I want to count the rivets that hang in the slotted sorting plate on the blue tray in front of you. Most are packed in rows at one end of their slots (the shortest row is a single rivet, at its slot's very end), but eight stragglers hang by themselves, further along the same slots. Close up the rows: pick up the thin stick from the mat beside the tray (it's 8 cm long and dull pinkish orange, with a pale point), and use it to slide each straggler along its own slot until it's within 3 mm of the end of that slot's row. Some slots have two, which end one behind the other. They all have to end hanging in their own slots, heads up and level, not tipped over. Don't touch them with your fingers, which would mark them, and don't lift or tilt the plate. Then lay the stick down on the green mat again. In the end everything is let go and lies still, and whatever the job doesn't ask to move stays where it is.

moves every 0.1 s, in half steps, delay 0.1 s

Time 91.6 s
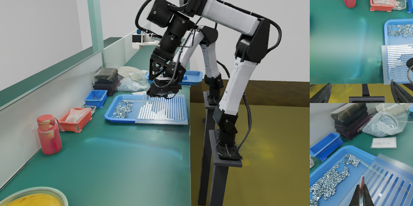C525 R490614529435537567576527559004 L497563437455589508513497599092

R506500525496506500497
R507492527495506501497
R509482528495506504497
R510474527494506506497
R508468521493506508497
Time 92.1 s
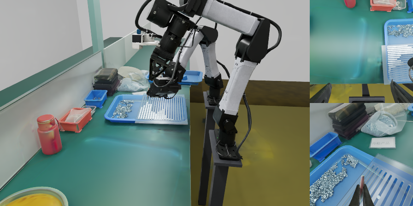C525 R490614531436538567577528557004 L497563437455589508513497599092

R508472521493506508497
R508476521496506507497
R516478531496506507497
R525478541497506505497
R530478546498508503497
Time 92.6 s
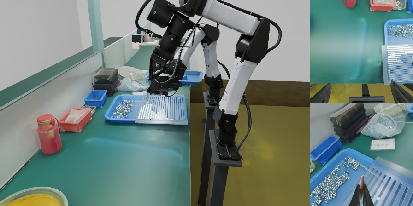C525 R491612532436538567577531556004 L497563437455589508513497599092

R529482545498508503497
R527488540499508502497
R526492539500506500497
R522494534499506502497
R519494530499506502497
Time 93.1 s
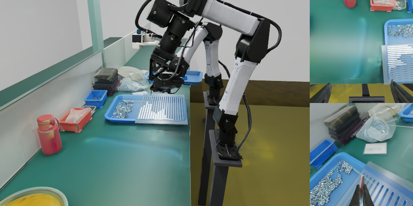C525 R495610537437538568578530555004 L497563437455589508513497599092

R514498523500506500497
R509502520
R509506517501504498497
R509508520502504497497
R509508517
R509508517
R509508517
R509508517
R509508517
R510508515
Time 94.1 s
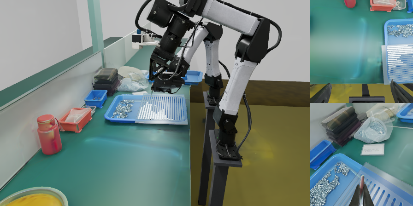C525 R496611539439538569579529554004 L497563437455589508513497599092

R506506509
R504502505
hold
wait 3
R500502500
R498504499501500498497
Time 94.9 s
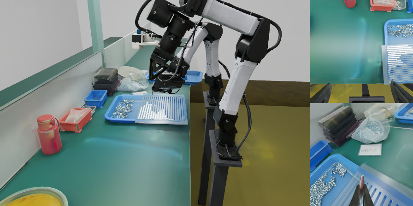C525 R497612540440538570580529553004 L497563437455589508513497599092

R500506500
R498508499
R498512499502500497497
R500514500503500495497
R498512499
R497510498
R497508498
R498508499
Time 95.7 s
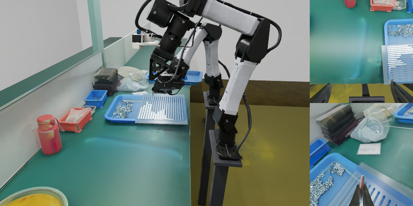C525 R497613541440538570580527553004 L497563437455589508513497599092

R498508499
R499508497
R499508497
R499506497
R498500496
R498498496
R498498496
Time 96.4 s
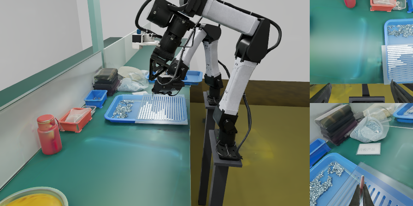C525 R497615541441538571580527553004 L497563437455589508513497599092

R498498496
R498498496
R498498496
R498498496
R498498496
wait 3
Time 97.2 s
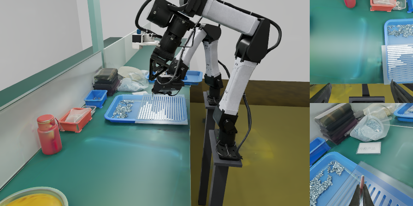C525 R497615540441539570581526553004 L497563437455589508513497599092

hold
R498496496502500501497
R495496492
R494496487501498503497
R494496482500496504497
R496496479502494504497
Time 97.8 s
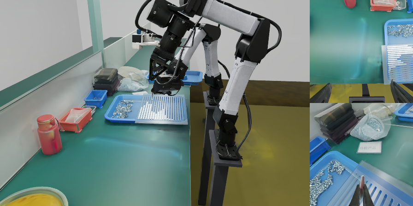C525 R496615539441540570581525554004 L497563437455589508513497599092

R496496476502494504497
R495496474502494504497
R495494474501494505497
R497494475501494505497
R497496475502494504497
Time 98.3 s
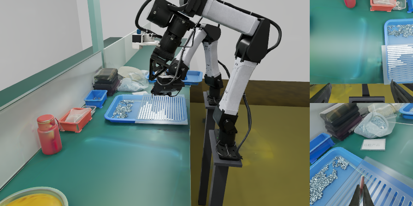C525 R496615535438540568578525557004 L497563437455589508513497599092

R497496475502494504497
R497496475502494504497
R497496475501494505497
R497496475501494505497
R497496475502494504497
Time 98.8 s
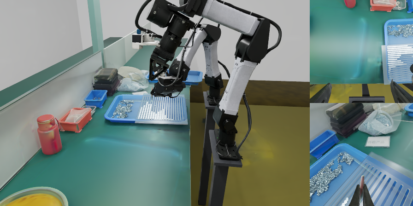C525 R496615531435540565576526560003 L497563437455589508513497599092

R496496472501494505497
R496496472501494505497
R497496475502494504497
R497496482501496505497
R497496482501496505497
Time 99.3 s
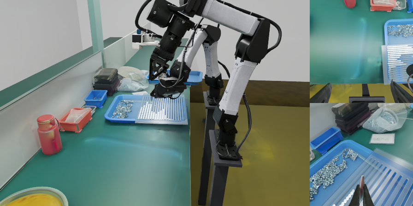C525 R495615526433540562574526563003 L497563437455589508513497599092

R498496480501496505497
R496496479502496504497
R496496479501496505497
R499496486
R501496491
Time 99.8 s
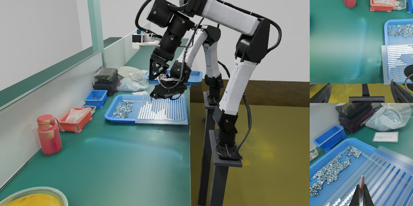C525 R495615524431540561572526564003 L497563437455589508513497599092

R499496495
R499496495
R499496495
R499496497
R499494497
R500494500
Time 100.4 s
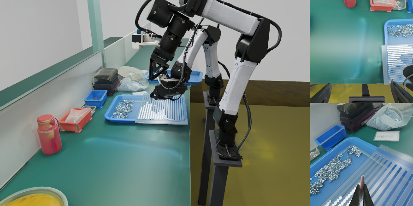C525 R495615523431539560571527565003 L497563437455589508513497599092

R499494502
R499496502
hold
hold
hold
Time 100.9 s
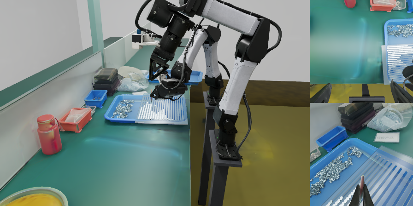C525 R495615523430538561571527565003 L497563437455589508513497599092

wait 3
R500500507
R500500512501502498497
R500500516
R500498519498504499497
R502498520
R503496523
R505488526497506501497
R506480529496506502497
R505474531494506506497
R506470529493506508497
R507474527494506506497
R508482526495504504497
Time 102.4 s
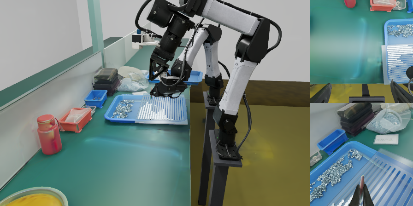C525 R494611524430538561571531563003 L497563437455589508513497599092

R524482531
R539482535499500502497
R547484538499498502497
R549488539
R544494531501496498497
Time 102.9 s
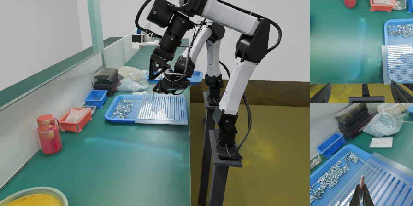C525 R499609529430538561571532562003 L497563437455589508513497599092

R533496522
R530500520
R526504518
R526504518502496497497
R521502515
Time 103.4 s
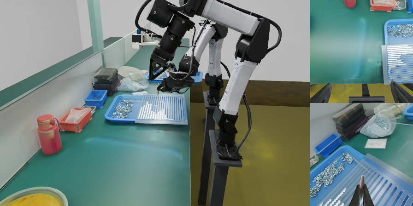C525 R504609532429538560571531563003 L497563437455589508513497599092

R515506509502498497497
R510512506503498495497
R510516506506498494497
R509520508507498492497
R509518508507498492497
R509514508504498493497
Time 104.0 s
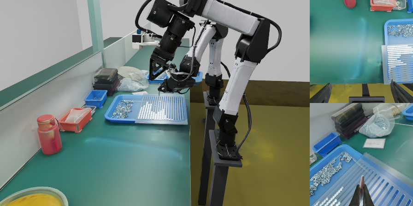C525 R505610532430538560571530564003 L497563437455589508513497599092

R509512508503498495497
R509512508503498495497
R509512508503498495497
R509512508504498493497
R508508507503500495497
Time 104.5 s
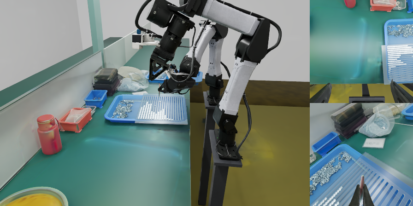C525 R505611533430538560571529564003 L497563437455589508513497599092

R504506505
R505504503
R503504502
hold
hold
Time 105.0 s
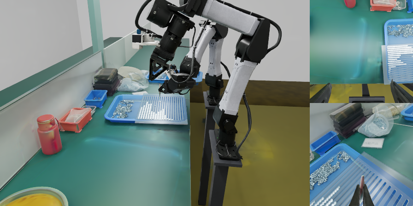C525 R506611533430538560571528565003 L497563437455589508513497599092

hold
R500506500501500498497
R502510501
R501512503502500497497
R501514503503500495497
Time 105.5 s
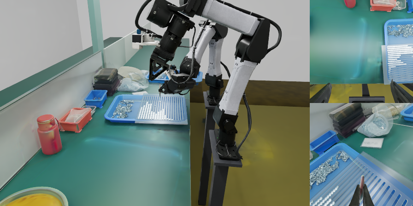C525 R506612533430538561571526565003 L497563437455589508513497599092

R502512501
R499512502503500495497
R499510502
R498512499
R500512500
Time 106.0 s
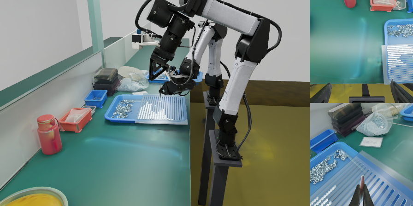C525 R506613534431538561572524566003 L497563437455589508513497599092

R500510500
R498508499
R498506499
R500506500
R500506500
R498506499
R498506499
R499504497
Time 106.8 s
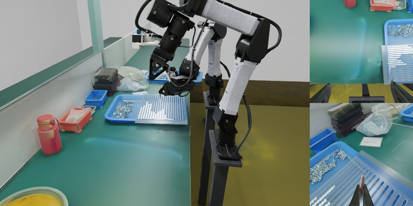C525 R506615534431538562572523566003 L497563437455589508513497599092

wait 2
R498502496
R497502493
R497502489498498499497
R496498484499496502497
R495494481
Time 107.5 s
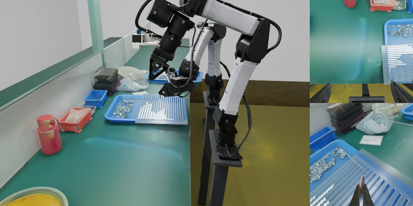C525 R506616533432539561572522566003 L497563437455589508513497599092

R494492475501494503497
R493490470499492506497
R494490464499492506497
R494490459497490505497
R494490456496492507497
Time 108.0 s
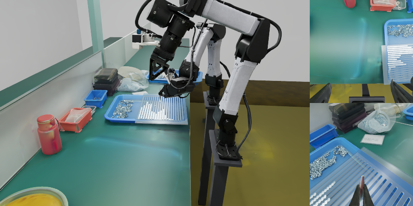C525 R506616531430539560570519569003 L497563437455589508513497599092

R493490458493492508497
R491490453491492506497
R491490457490492508497
R491490457490492508497
R492490460492494509497
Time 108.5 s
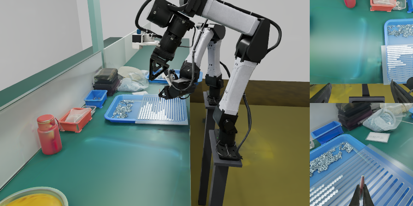C525 R506616526428539557567519572003 L497563437455589508513497599092

R491490457493494508497
R492490455492494509497
R491490457490494508497
R493488458489494510497
R490490454488492509497
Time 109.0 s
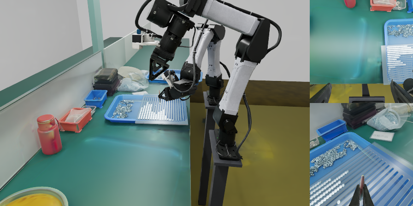C525 R505616522426539555565518574003 L497563437455589508513497599092

R491490453489494510497
R491490457490494508497
R491488457490494508497
R491490457490494508497
R491488457490494508497
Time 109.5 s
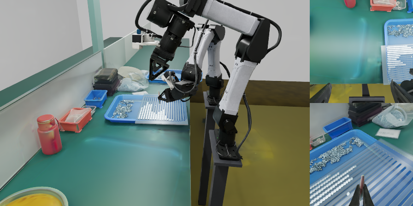C525 R505616517424539552562519576003 L497563437455589508513497599092

R493488458490496508497
R492490455489496510497
R491488457489496510497
R492488460489496510497
R492488455488496509497
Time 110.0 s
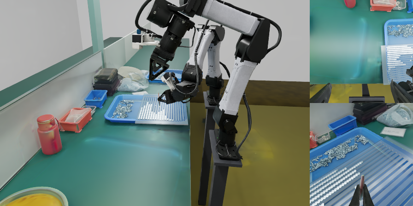C525 R504616513422539549559519578003 L497563437455589508513497599092

R492490455488496509497
R494490459489496510497
R495488462489496510497
R493488461489496510497
R495490466490498508497
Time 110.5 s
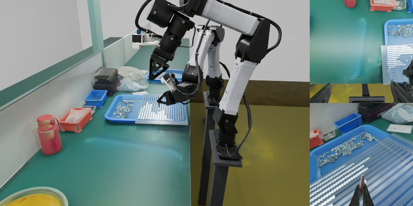C525 R504616507421540546557521580003 L497563437455589508513497599092

R494488471492498509497
R494488468492498509497
R494488468489498510497
R494488464489498510497
R494488464488498509497
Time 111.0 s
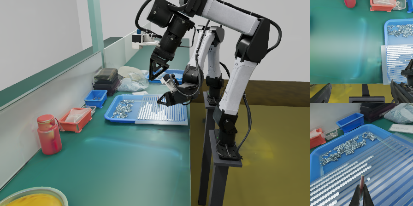C525 R503616505420539545555521580003 L497563437455589508513497599092

R496488472490498508497
R496488479490500508497
R496488484492500509497
R497488482492500509497
R496488484492500509497
R496488484492500509497
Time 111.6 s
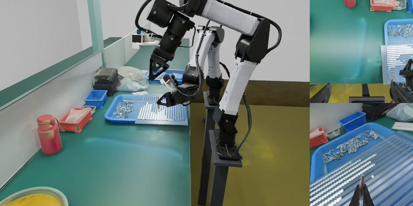C525 R503616503419539544555522581003 L497563437455589508513497599092

R497488486493500508497
R498490496496502507497
R497490501499502506497
R498490503
R498492503
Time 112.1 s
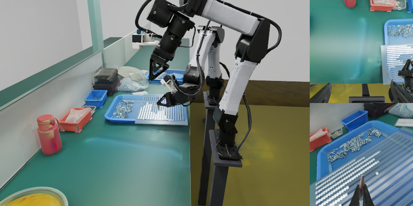C525 R503616501418540542554527580003 L497563437455589508513497599092

R498492503
R498492503
R498492503
R498492503
R498492503
R498494503
R498494503
R498496503
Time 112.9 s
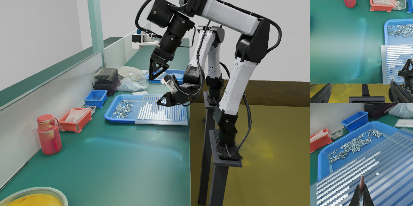C525 R503616501418539542554527580003 L497563437455589508513497599092

R498496503
R498496503
R501498503
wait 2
R500498500
hold
R500498496
R500498496
R499498495
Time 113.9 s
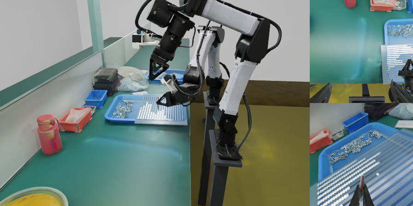C525 R503615501418537542554527580003 L497563437455589508513497599092

R498500492
R500500493
R500500493
R500502493
R500502493
R500504493
